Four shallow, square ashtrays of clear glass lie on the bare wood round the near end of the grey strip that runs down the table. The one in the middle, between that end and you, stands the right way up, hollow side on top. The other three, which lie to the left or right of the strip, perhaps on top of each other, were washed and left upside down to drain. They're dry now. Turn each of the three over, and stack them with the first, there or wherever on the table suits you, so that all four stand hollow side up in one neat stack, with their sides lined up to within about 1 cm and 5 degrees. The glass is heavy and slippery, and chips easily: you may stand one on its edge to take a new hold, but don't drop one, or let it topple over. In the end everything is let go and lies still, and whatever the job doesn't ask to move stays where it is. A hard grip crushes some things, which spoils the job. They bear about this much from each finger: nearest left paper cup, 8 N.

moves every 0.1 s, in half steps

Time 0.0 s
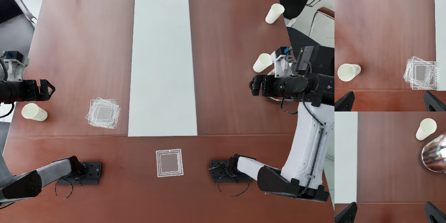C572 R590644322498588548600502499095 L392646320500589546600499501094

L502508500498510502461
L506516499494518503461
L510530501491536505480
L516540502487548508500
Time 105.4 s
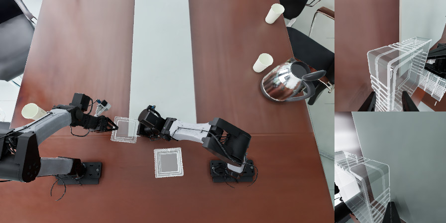C572 R469717295436577505576564490000 L443712298571570489570429495036

R469478510506500511506 L537430505509506511500
R469480508506500511506 L541432505507504511500
R469478508506500511505 L545434504506502513500
R469480508506500511505 L551436504506502517500
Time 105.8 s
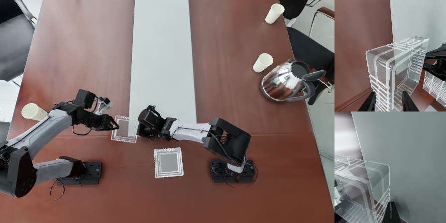C572 R469717295436577505576564490000 L445707298557581491581442491037

R471482508506500511506 L555436503507502519500
R471482508506500511506 L559438504509502521500
R473482510506500511506 L563442506509500521500
R475482507506500511506 L565446506509500519500
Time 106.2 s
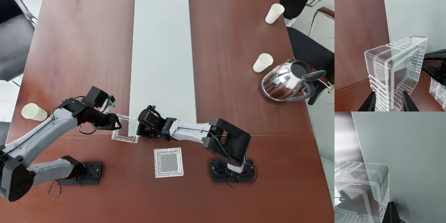C572 R469717295437577505576564490000 L448701298537593493592462488037

R477482507506500511506 L564456508508498517500
R477484507506500511506 L558466511507498507500
R479484507506500511506 L560466510506498499500
R481484507506500511505 L562466512505500493500
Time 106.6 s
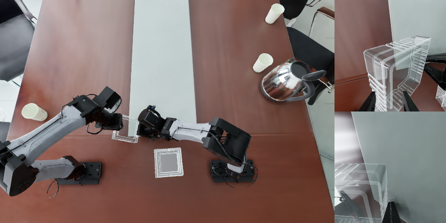C572 R469717295436577505576564490000 L450698298517598494598482488037

R481486507506500511505 L564466512505500493500
R483486506506500511506 L566468512507502493500
R485486506506500511506 L568470511507502493500
R487486506505500509506 L568472511509502489500
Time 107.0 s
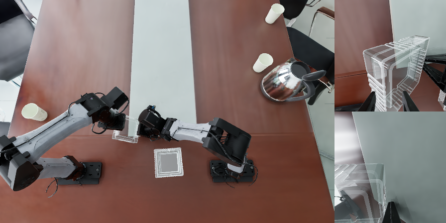C572 R469717295436576505576564490000 L451696297507600495599492488037

R487486506503500510506 L564476514506502483500
R487486506503500510506 L560480514507502479500
R487488506503500510506 L560482514505502477500
R487488506503500508506 L558482515507502475500
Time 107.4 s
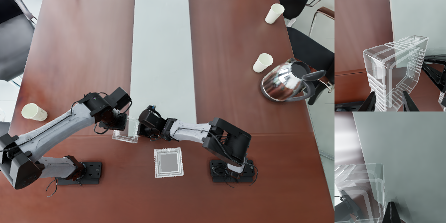C572 R469717295435576506576565490000 L452696297504600495599495489037

R487486506503500508506 L558482515507504475500
R487486506503500508506 L558484515507504475500
R487488508503500508506 L558484515507504475500
R487488506503500508506 L558484515507504475500
R491490505503500510506 L564480512506504481500
R497492506504500512506 L572476509506504487500
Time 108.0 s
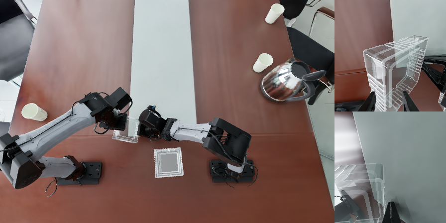C572 R469717295435576506575565490000 L452695297503600495599497489037

R499494506504500514506 L577476506507502493500
R503494506504500512505 L579478506507502495500
R506496503503500510505 L577482506507500489500
R510496503503500508506 L575484504504500485500
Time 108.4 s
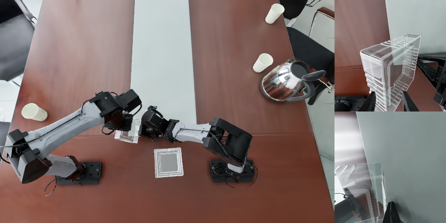C572 R469717295431572507571569491000 L456693296495600497599505488037

R516498502501500508506 L567488503504498483500
R522496501501500506506 L563492502502498484500
R526498499501500504505 L559494501502498484500
R528498498501500504505 L552496499500498484500
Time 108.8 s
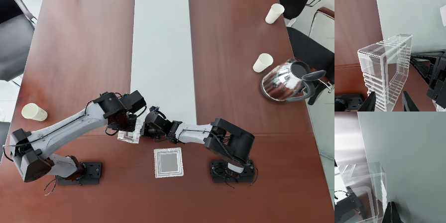C572 R471717295428569508568572492001 L461691295496600498599504488037

R524498499498500502505 L550496500500498484500
R522498501498500500505 L546496500500498484500
R516498502498500498505 L541498503500500486500
R516498502500500498505 L543498503500500484500
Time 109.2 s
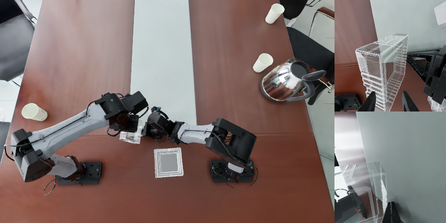C572 R472717295427568507567574492001 L463691295498600498599502489037

R518498502499500496505 L545496502500500484500
R518498502499502496505 L547496502500500484500
R516498502499502496505 L547496502500500484500
R516498502499502496505 L545498502500500484500
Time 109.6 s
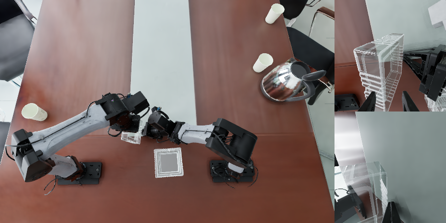C572 R472717295427568507567574492001 L465690294500600498599500489037

R514496502500500498505 L541500505500500486500
R514498500500500498505 L539500505500500486500
R512498500500500498505 L533502506500500488500
R506498501500500498505 L525504507501500492500
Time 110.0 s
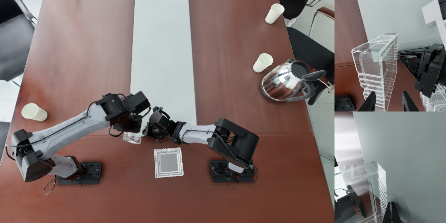C572 R474717294428569507568573492001 L468689294504600497599495489037

R502498502500500500505 L519504508501500494500
R500496502500500500505 L517504508
R500496502500500500505 L517504508
R498498502500500500505 L515504508
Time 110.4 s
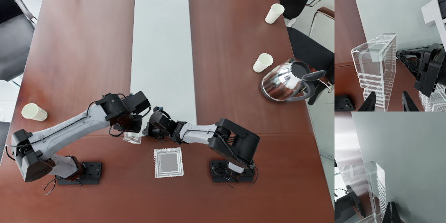C572 R475717295428569507569572492001 L468689294505600497599495489037

R498498500500500502505 L515506508
R496498501500500502505 L515506508
R496498501500500502505 L515506508
R496498502500500502505 L513506508
R496498502500500502505 L513506508
R496498502500500502505 L513506508
R496498501500500502505 L513506508
R496498501502500502505 L513506508
R496498501500500502505 L513506508
R496498501500500502505 L513506506
R496498501500500502505 L513506508
R496498501500500502505 L513506508
R498498500500500500505 L513506508
R498498500500500500505 L513506508
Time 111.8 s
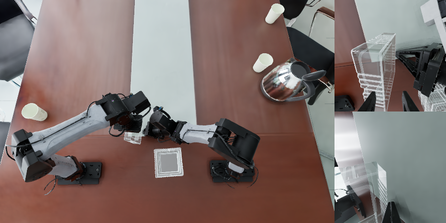C572 R475717295428569507568573492001 L469689294506600497599494489037

R498500500500500500505 L513506508
R498500500500500500505 L513506508
R504500499500500500505 L517504504
R506500499500500500505 L522504501
R508500499500500500505 L526506497
R508500499500500500505 L526506495500498498500
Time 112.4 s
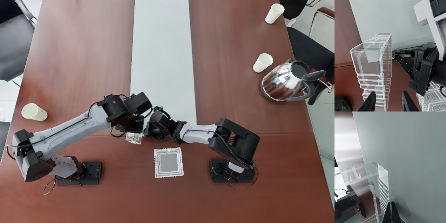C572 R475717295428569507568573492001 L471689293507600498599492488037

R508500499500500500505 L516508498
R508498499500500500505 L514508498498498498500
R508498499500500500505 L514510498498498496500
R508498499500500500505 L516512498
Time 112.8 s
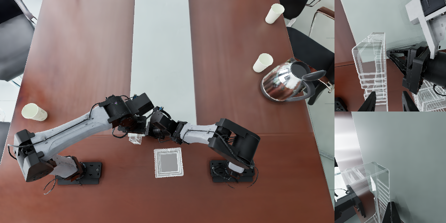C572 R475717295428569507568573492001 L474689293511599497599489488037

R508498499500500500505 L510512501
R506498499500500500505 L502510502
R502498498500500500505 L496510502
R500498498500500500505 L498510502
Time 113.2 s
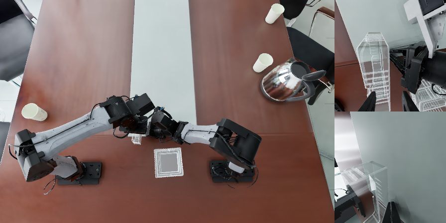C572 R476717295428569507568573491001 L475689292512599497599488489037

R500498498500498500505 L498510502
R498498498500498500505 L496510502
R500498498500500500505 L498510502
R500498500500500500505 L496510502
R512484498502500512505 L499506504502498502500
R524472497503498524505 L501502504
R520450499504498534505 L503498506504498499500
R501428506507500539505 L503496506504500498500
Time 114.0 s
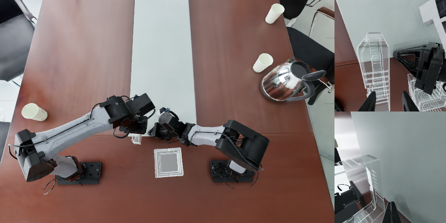C572 R481715294423564507563577491001 L475689292512599497599488489037

R481416509507498539505 L503496506
R478418505507498535505 L503496506
R484446504503500524505 L503478506
R490472503500500514505 L503460506
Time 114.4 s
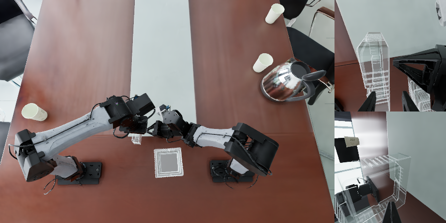C572 R479705294415551509551586495001 L475689293512599497599487489037

R492488503497502508505 L503450506502500484500
R494494503497502504505 L501444506500500470500
R496496502497502504505 L485458508497500464500
R496496502499502504505 L474466519499500462500
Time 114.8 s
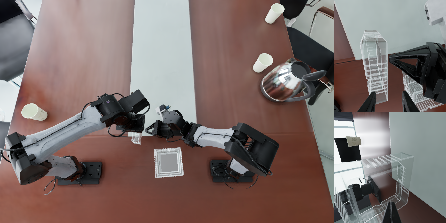C572 R479704294414550508550587495001 L474684293522597494597477492037

R496498502499502504505 L475474525500502456500
R498500502498502502505 L477480525502504449500
R500504502498500500505 L484480518503506443500
R500506500500500498505 L492474513506508439500
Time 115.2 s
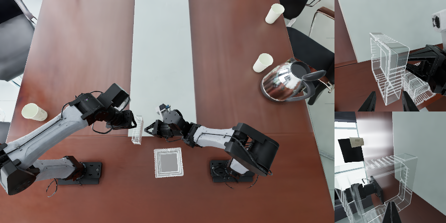C572 R478703294413548509548588494001 L467686295538592492592462497037

R500506500500500498505 L499470510508510434500
R500506498500500498505 L501468510508510434500
R500506500500500498505 L504470512510510434500
R500506500500500498505 L506470511510510434500
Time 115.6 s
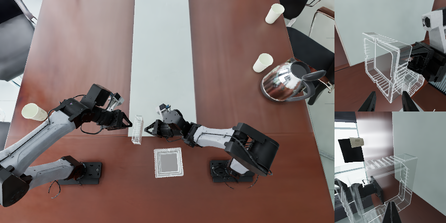C572 R479703295413548509548588494001 L464687296560579490579439501037

R500506500500500498505 L505472509512510434500
R500506500500500498505 L503470510511508432500
R500502500500500498505 L505472509514508434500
R500500500500500500505 L507472511516508439500
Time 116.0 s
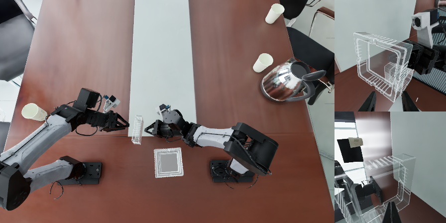C572 R479703295413549509548587494001 L461689296581558488559419506037

R500500500500500500505 L509472511517508447500
R500500500500500500505 L509472511518508455500
R500500500500500500505 L507478511517506463500
R500500500500500500505 L506484511516506468500
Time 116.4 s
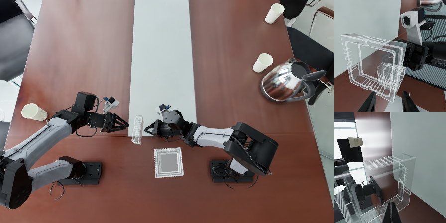C572 R479703295413549509548587494001 L462690296589543489544410504037

R500500500500500500505 L504488512515504472500
R500500500500500500505 L504486512513504476500
R500500500500500500505 L503480510514504482500
R500500500500500500505 L503476510514504486500
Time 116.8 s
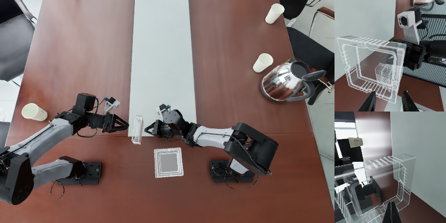C572 R479703295413549509548587494001 L462691296592537488538407503037

R500500500500500500505 L503478510513502488500
R500500500500500500505 L501480508511502491500
R500500500500500500505 L501482508511502491500
R500500500500500500505 L501484506509502493500
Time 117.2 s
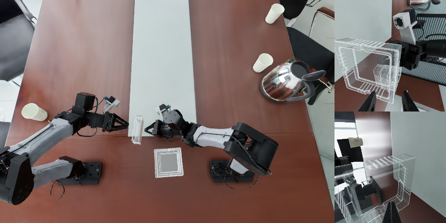C572 R479703295413549509548587494001 L462690297593535489535406501037

R500500500500500500505 L501488504507502495500
R500500500500500500505 L500492502
R500500500500500500505 L500494502
R500500500500500500505 L500496502
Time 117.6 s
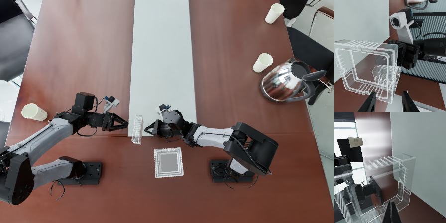C572 R479703295413549509549587494001 L462689297594533489533406499037

R500500500500500500505 L500496502
R500500500500500500505 L500496502
R500500500500500500505 L500496502
R500500500500500500505
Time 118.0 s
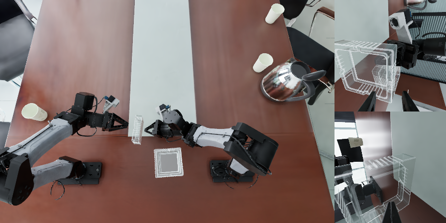C572 R479703295413549509549587494001 L462688297594533489533406498037

R500500500500500500505
R500500500500500500505
R500500500500500500505 L508502501500500500511
R500500500500500500505 L518506498500500500511
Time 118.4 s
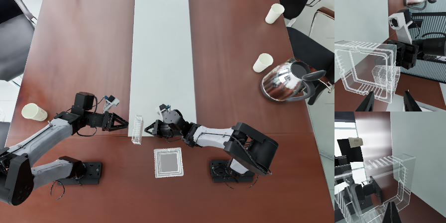C572 R479703295413549509549587494001 L462688297594533489533406498041

R500500500500500500505 L524508497500500500507
R500500500500500500505 L527516492
R500500500500500500505 L527522492497498504500
R500500500500500500505 L526524495497496504500
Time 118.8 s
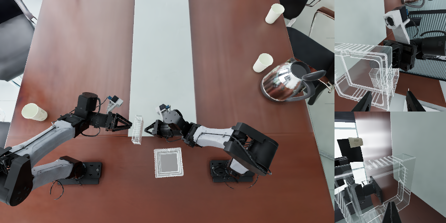C572 R479703295413549509549587494001 L466688296594531488531405495048

R500500500500500500505 L522522499497494504500
R500500500500500500505 L520524501495494505500
R500500500500500500505 L514522502495494507500
R500500500500500500505 L514524502495494507500
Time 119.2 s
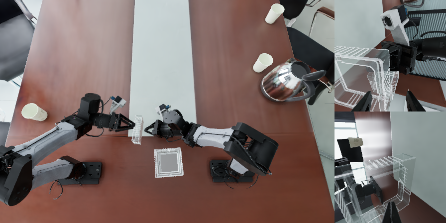C572 R479703295413549509549587494001 L469688296594531488531405495048

R500500500500500500505 L514528500495494507500
R500500500500500500505 L516530498495496507500
R500500500500500500505 L512530498493496507500
R500500500500500500505 L506526499495494507500
